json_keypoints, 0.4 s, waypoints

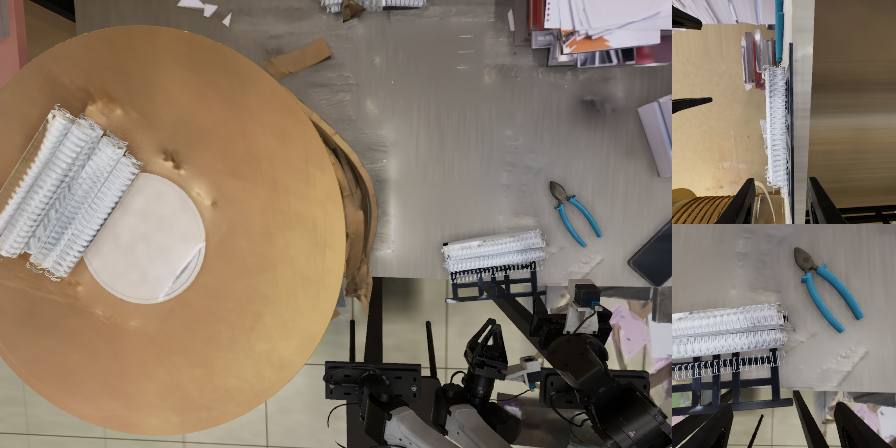R 222 -113 103, 55 0 -83, 4 -100 2, 75. L 134 -21 15, 97 -23 -5, -5 1 -100, 39. Camera 451 210 917, -11 10 -99, -1 -99 -10
{"right": {"points": [155.5, -113.9, 203.4, 220.0, -65.7, 102.4, 223.4, -161.0, 104.1]}, "left": {"points": [17.5, 5.7, 21.1, 132.7, -21.2, -14.4, 135.7, -21.6, 44.2]}}

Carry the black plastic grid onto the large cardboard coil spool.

{"right": {"points": [170.8, -194.6, 229.4, 226.6, -140.9, 126.0, 236.6, -236.3, 126.3]}, "left": {"points": [48.2, -20.3, 20.1, 165.8, -30.5, -17.6, 169.2, -32.4, 44.3]}}
